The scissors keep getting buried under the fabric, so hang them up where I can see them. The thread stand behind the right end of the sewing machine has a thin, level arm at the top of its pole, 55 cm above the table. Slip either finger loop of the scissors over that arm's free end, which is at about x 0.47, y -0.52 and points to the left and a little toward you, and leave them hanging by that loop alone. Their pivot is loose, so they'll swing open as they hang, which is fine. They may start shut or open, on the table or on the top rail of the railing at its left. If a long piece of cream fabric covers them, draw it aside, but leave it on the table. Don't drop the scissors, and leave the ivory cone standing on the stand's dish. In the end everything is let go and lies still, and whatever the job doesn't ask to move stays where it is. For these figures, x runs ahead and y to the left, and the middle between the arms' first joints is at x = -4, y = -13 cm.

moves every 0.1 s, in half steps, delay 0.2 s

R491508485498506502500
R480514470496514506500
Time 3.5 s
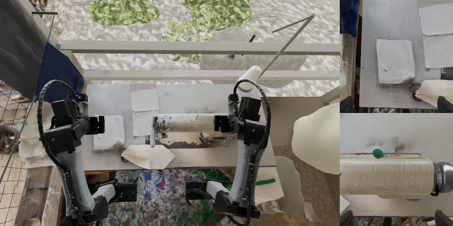C568 R564684315500590543600500502093 L425681312497587548600502502093

R468526449493524509490
R460526432493532511490
R465522435493534509494
R468526433491538511493
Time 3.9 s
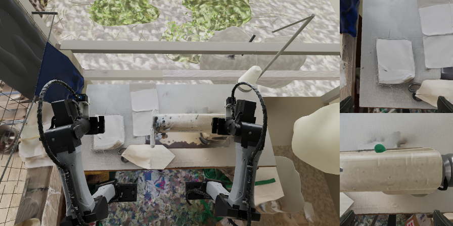C568 R560688310499591540600503496084 L425681312497587548600502502093

R466534431489542511493
R471536435487538511500
R469538437487542511493
R469542439487546511493
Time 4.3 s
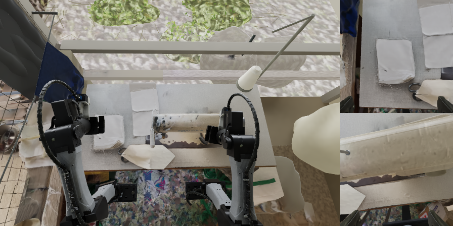C568 R552692300499593537598509482078 L425681312497587548600502502093

R471542445487540509500
R470548449485542511493
R472552455485546511493
R473552460487542509500
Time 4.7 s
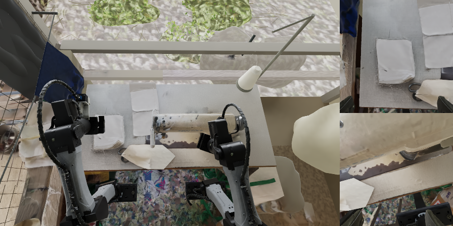C568 R545699293498595532593513467069 L425681312497587548600502502093

R469556467487542509493
R466556477489544509493
R467556481491540509500
R465560485489540509492
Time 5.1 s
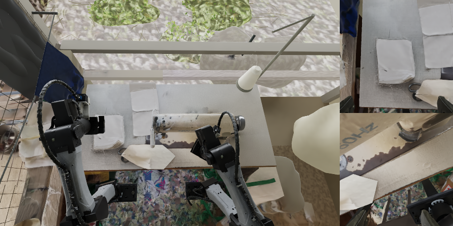C568 R539708287498597523586514452059 L425681312497587548600502502093

R461566489489540511493
R459566490489538511500
R453570492487536513493
R451568492487536513493
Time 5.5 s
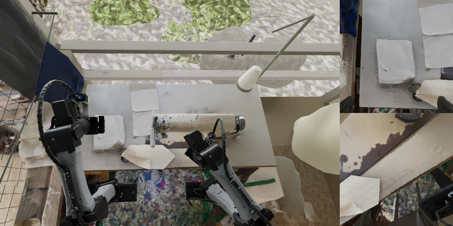C568 R533719284497598517577513438053 L425681312497587548600502502093

R449570492487534513500
R450568496489528511494
R456562500491522509494
R462554503493518507500
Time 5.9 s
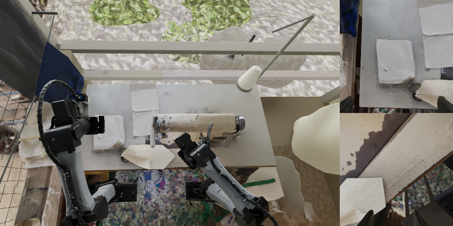C568 R525730283493599511567513427044 L425681312497587548600502502093

R468546501495514508500
R474536500497510506500
R480530498496508504500
R486526497496506502500
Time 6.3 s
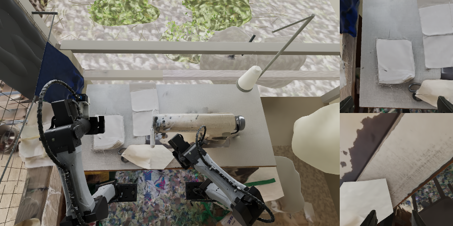C568 R519738284490599509561514422041 L425681312497587548600502502093

R490524495496504500500
R495522492
R495522492494502497500
R497522492494502497500
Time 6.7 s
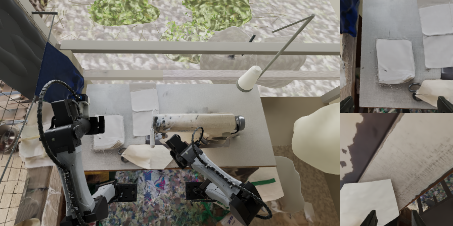C568 R516741284488599510559515421041 L425681312497587548600502502093

R499522490494502496500
R503516488494502496500
R505510488494502496500
R509508489494502496500
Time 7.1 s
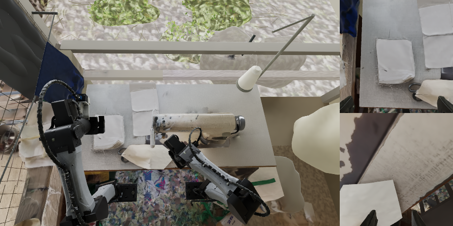C568 R514743285487599509558515420041 L425681312497587548600502502093

R511508489495500494500
R511508489495500494500
R511508489495500494500
R511506489497500494500
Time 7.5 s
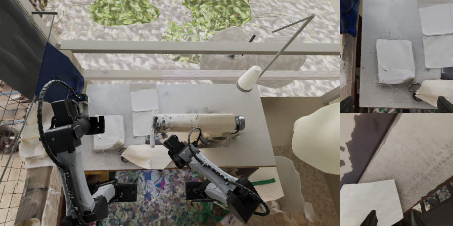C568 R514743285487599509558515420041 L425681312497587548600502502093

R511504489
R509504491
R506502497
R504500500
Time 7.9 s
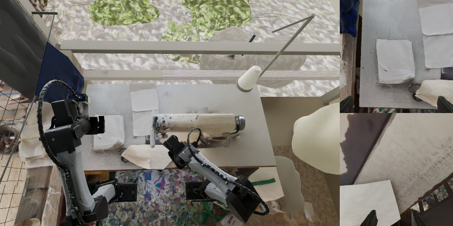C568 R515744283488599507558512420041 L425681312497587548600502502093

hold
hold
hold
hold
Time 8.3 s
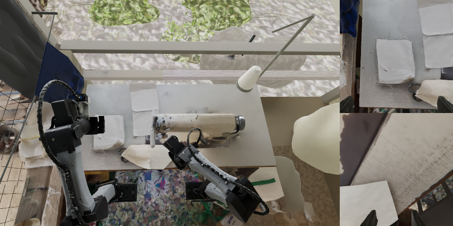C568 R515744283489599507558512420041 L425681312497587548600502502093

hold
hold
R490516501494500501500
R482532500490500501500
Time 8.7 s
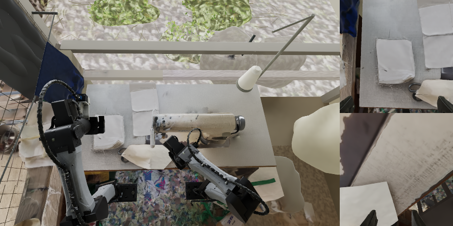C568 R516744283490599507558512420041 L425681312497587548600502502093

R476542500486500501500
R472540500488500505500
R470530501489500507500
R474518502493500507500
R480516500495500508500
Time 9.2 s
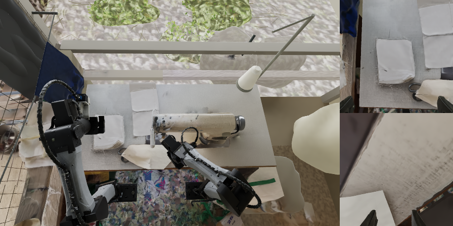C568 R514751283492600501559505419041 L425681312497587548600502502093

R484514501497500508500
R486514501497500506500
R488514499
R488514499
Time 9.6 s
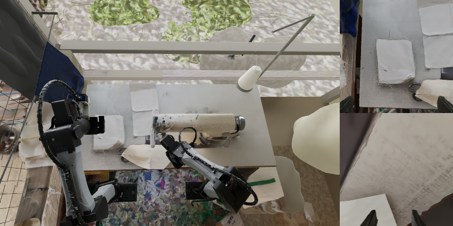C568 R513753283491600500559505419041 L425681312497587548600502502093

R490514499
R492514499
R490512499
R492512497
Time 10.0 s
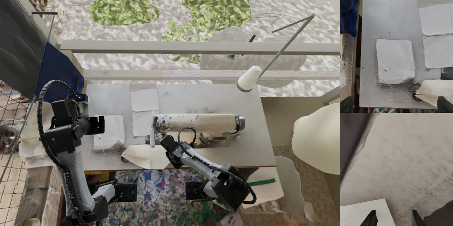C568 R512754283491600500559505419041 L425681312497587548600502502093

R492510497
R492510497
R492510497
R492510497
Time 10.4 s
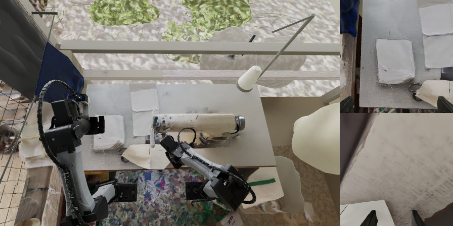C568 R512755283491600500559505419041 L425681312497587548600502502093

R492510497
R494510496
R494510497
R494510497
R494510497
R494510497
R494510497
R494510497
R494510497
R496506498
R498502498
R496502498496500504460
R496502498496500504460
R498502498496500502481
R504504494496500500492
R504504494496500500492
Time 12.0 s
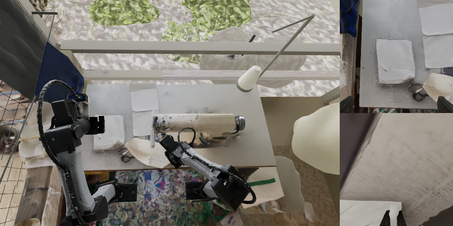C568 R511754284489599501559507419009 L425681312497587548600502502093

R505504492496500500492
R505504492
R504504494
R504504494
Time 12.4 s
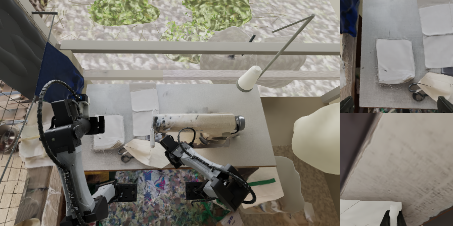C568 R511754284488599500558507419008 L425681312497587548600502502093

R504504494
R504504494
R504504494
R504504494
R504504494
R504504494
R504504494
R504504494
R504504494
R504504494
R504504494
R514494495502500498492 L504508496498492498500
R526484496508500499492 L511516491497484494500
R555480495518500498492 L519530484491470489500
R581476497526500496492 L524540476489460487500
R566476506524498496492 L516528479493464489500
R565478516528498496492 L512530477493458489494
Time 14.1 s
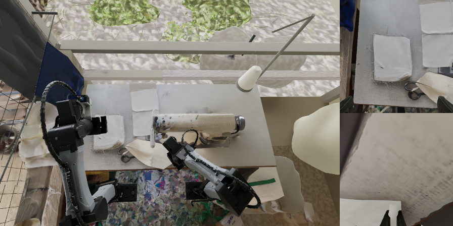C568 R515754282487599503558510419008 L428684311498589545600498509093

R569482520532496497492 L514530475493454487494
R561484517528496496492 L512528479493460491500
R565480520530494497492 L516530477493458489500
R571482520528494496492 L514534475491454489500
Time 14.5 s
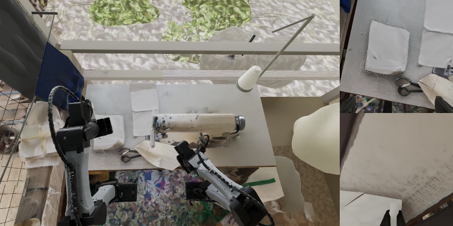C568 R527753281487598513556518419008 L432689308496592540596493525088

R561484517524494496492 L512530477491460491500
R565484514518492496492 L512532475491458489500
R567486514514488495492 L514536471489452489500
R557488511512490495492 L512534473489460491500
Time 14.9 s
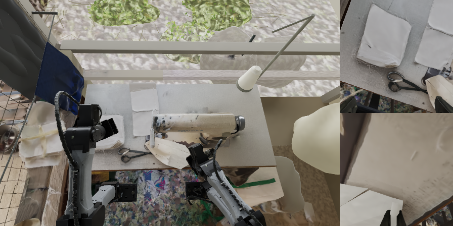C568 R538752282487596525555528421008 L436694305495594534589488544088

R558490507510484497492 L514534471489458489493
R560488507508478497492 L515536469489454489493
R553488509508484497492 L513532471489462491500
R539486509508478497492 L516536471489458491500
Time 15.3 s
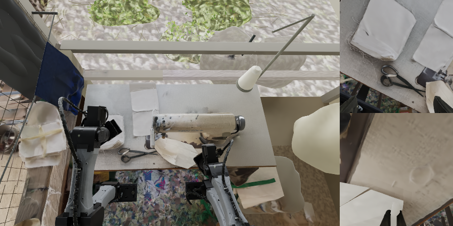C568 R550753283489595528551529419008 L439700302496596528579486560082

R531486511508476497492 L517538469489452489500
R527486512508484497492 L525548464485446487500
R519484512509486493492 L527550464485442485500
R513484513509486489492 L531552468485442483492
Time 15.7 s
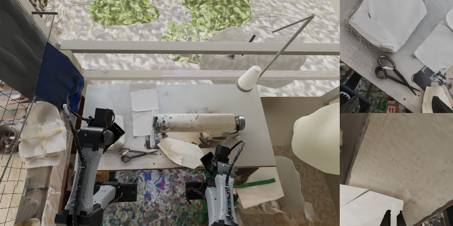C568 R555753282486595528552531420008 L443705299497598522567486573081

R513484513507490489492 L535556471485440483492
R513484513507494491492 L542562475488440481492
R513484513507496491492 L546566480488440481500
R513484511507498493492 L550572484488440481492
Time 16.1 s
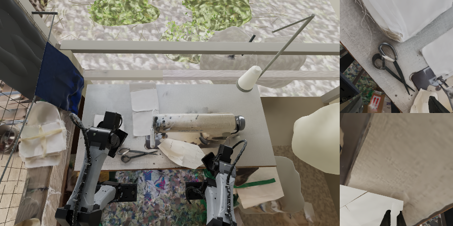C568 R556753282485595528556532423008 L448715295500599512543489590072

R511486511505498492492 L549572490488442481494
R505490510 L539558495489454485500
R501492510 L534552497489460487494
R499494506 L532546497491464489494
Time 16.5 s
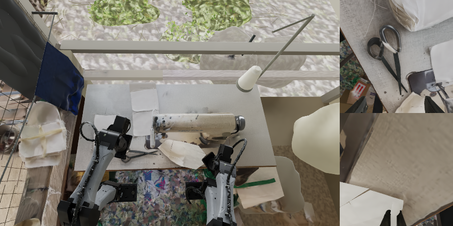C568 R557752283488595528558529424008 L455725293506600507519492598065

R497496506 L531546493491468489500
R498498504 L525542490489472491500
R498500504 L519534492491476493500
R498498504 L515530491490480495500
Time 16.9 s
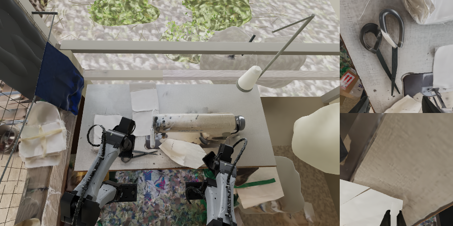C568 R558752283489595528559529425008 L460731294511599506504493600060

R498498504 L513526489490484495500
L511526487490486495500
L511526485490488497500
L509526483490488497500
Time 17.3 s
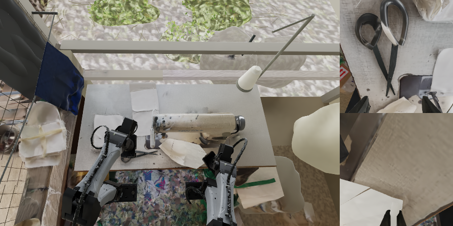C568 R558751283489595529559530425008 L462734295513599506496494600060

L508524483490490497500
L503518484490492499500
L501514484490494499500
L499510484492496501500
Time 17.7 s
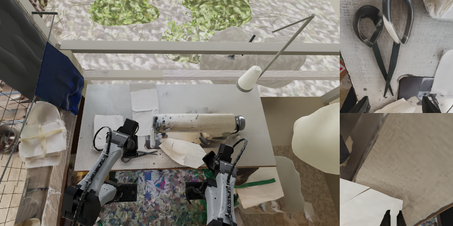C568 R558751284489595529558530424008 L464737295514599506492495600060

L499510484492498501500
L498510482492498501500
L498510482492498501500
L497508484492498501500
